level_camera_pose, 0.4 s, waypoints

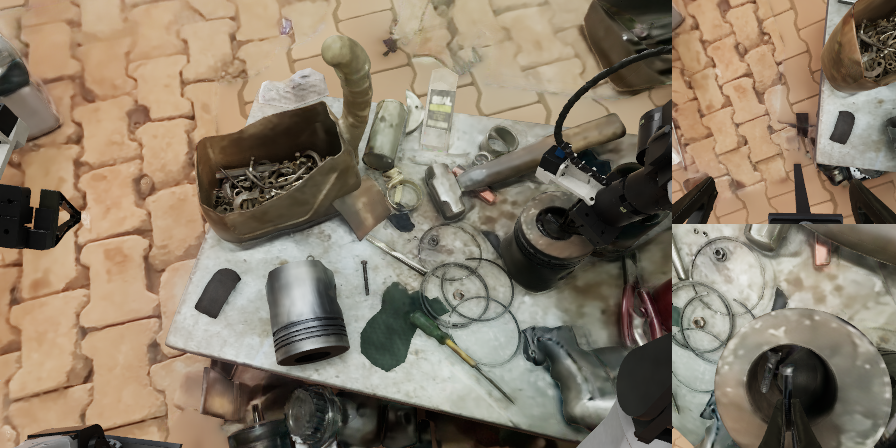R 364 621 312, -19 97 16, 74 3 67, 7. L -366 472 256, 5 88 47, 99 2 -13, 93. Camera 776, 0 89 45, 100 0 0
R591655328481597516574503567007 L408618314505588547599502487093

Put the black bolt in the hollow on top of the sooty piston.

R591654328482597518574501567000
